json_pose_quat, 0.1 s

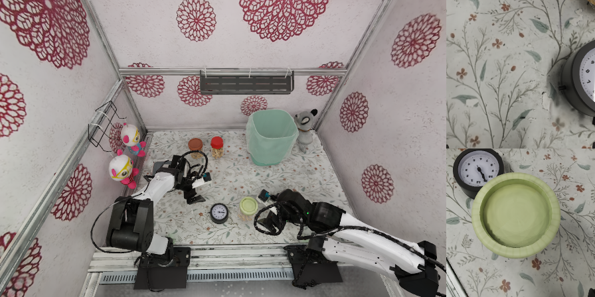R 131 -106 162, 35 51 -78, 82 -57 0, 93. L 262 166 95, 11 -59 -80, -99 -17 -1, 93. Camera -137 76 901, 63 -2 -78, -2 -100 1
{"right": {"position": [0.131, -0.106, 0.162], "rotation": [0.152, -0.835, -0.441, -0.293], "gripper": 0.093}, "left": {"position": [0.262, 0.166, 0.095], "rotation": [0.199, 0.725, -0.612, 0.245], "gripper": 0.093}}

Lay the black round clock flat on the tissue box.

{"right": {"position": [0.131, -0.106, 0.163], "rotation": [0.152, -0.835, -0.440, -0.293], "gripper": 0.094}, "left": {"position": [0.219, 0.151, 0.101], "rotation": [0.241, 0.653, -0.679, 0.232], "gripper": 0.094}}
